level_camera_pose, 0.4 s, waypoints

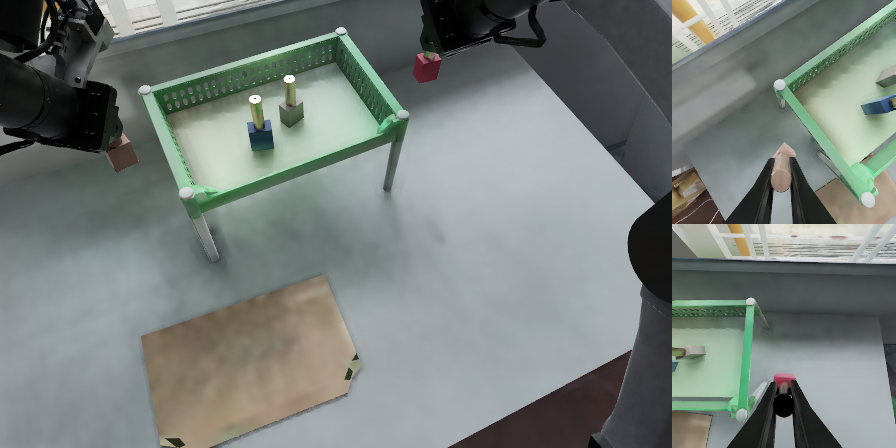R 136 397 510, -28 81 52, 89 1 46, 16. L -254 425 375, 9 85 52, 98 0 -18, 17. Camera 629, 3 86 51, 100 -3 0
R534599378472581552589501546016 L436606344509585552598500482017

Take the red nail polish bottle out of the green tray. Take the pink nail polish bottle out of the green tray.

R538625377468578554587501550000 L432628341509580559599500485001
